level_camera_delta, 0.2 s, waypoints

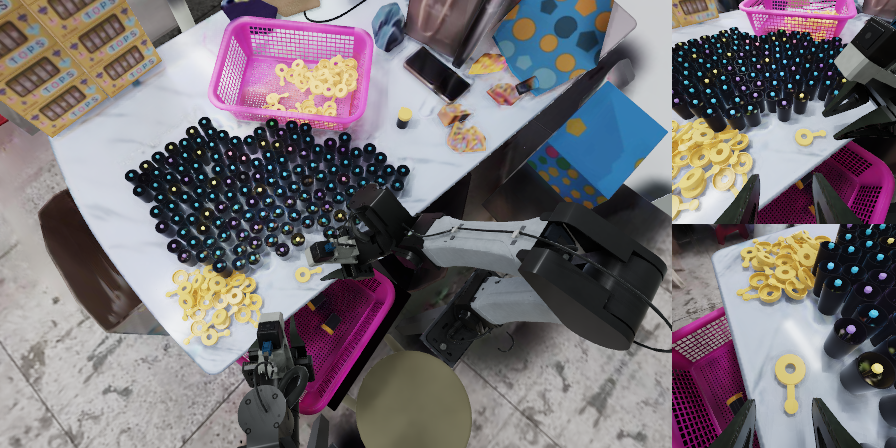R -21 714 144, -77 59 -23, -29 1 96, 42. L -89 632 31, -8 46 88, 100 -1 10, 39. Camera 762, 1 95 31, 100 -1 0

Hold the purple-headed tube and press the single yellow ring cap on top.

R481520498499508498502 L500500500500500500499
